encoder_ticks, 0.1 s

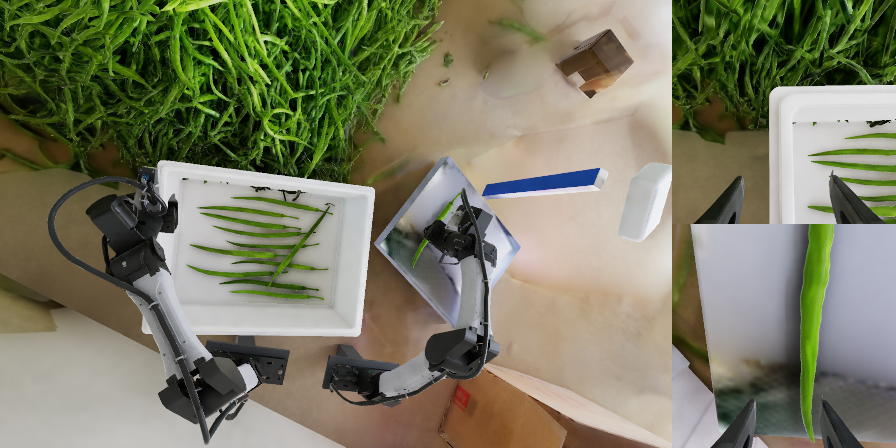R joints -13 134 106 -56 4 10, 460 -290 204, 10 -9 -99, -39 -92 4, 43. L joints 43 116 88 -34 21 32, 396 462 284, 56 5 -83, 11 -99 1, 59. Camera 406 290 1189, 2 -27 -96, 21 -94 27
1897,3570,3259,1405,2097,2157,43,2541,3364,3045,1658,2284,2407,59

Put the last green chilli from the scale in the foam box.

1869,3607,3325,1397,2068,2131,44,2541,3364,3045,1658,2284,2407,58
